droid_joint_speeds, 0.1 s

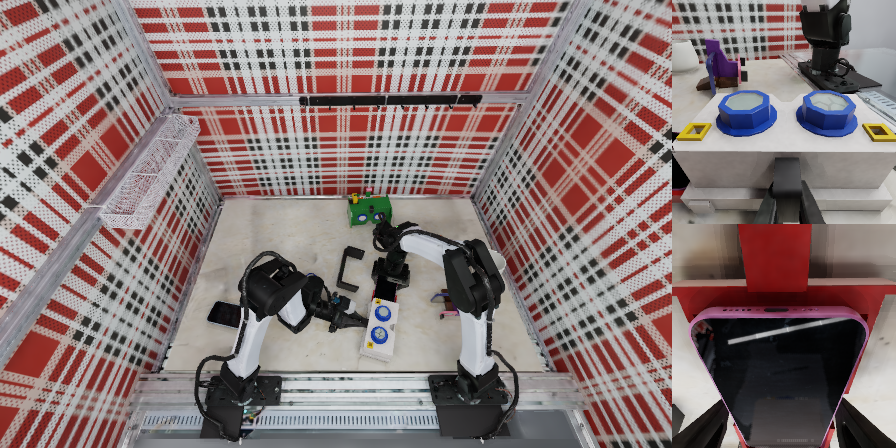R joints 27 118 84 -61 -7 42, 312 -122 27, -14 7 -99, -27 -96 -3, 71. L joints -37 124 29 72 67 21, 176 -24 44, -26 -95 -14, -96 26 0, 16. Camera -122 51 885, 63 0 -77, 0 -100 0

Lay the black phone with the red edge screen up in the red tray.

[0.02, -0.04, -0.06, -0.02, -0.06, 0.01, 0.39, 0.00, 0.00, 0.00, 0.00, 0.00, 0.00, 1.00]
